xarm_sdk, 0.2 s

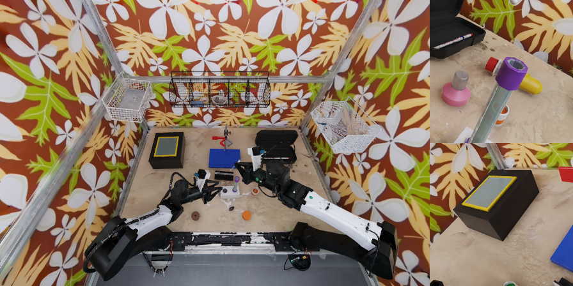R 250 -29 282, 64 72 -26, 60 -68 -42, 4. L 204 51 169, 36 -93 -12, -85 -38 36, 38. Camera -125 60 896, 63 1 -78, 0 -100 -1
right.set_servo_cartesian([250.5, -29.4, 282.4, -121.4, -60.3, -13.6])
right.set_gripper_position(33)
left.set_servo_cartesian([204.5, 51.2, 169.4, 108.4, -67.9, 4.2])
left.set_gripper_position(346)

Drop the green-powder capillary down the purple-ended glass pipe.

right.set_servo_cartesian([238.0, -37.8, 268.7, -169.9, -63.7, 37.2])
right.set_gripper_position(13)
left.set_servo_cartesian([216.0, 26.4, 162.8, 170.0, -81.1, -61.3])
left.set_gripper_position(350)
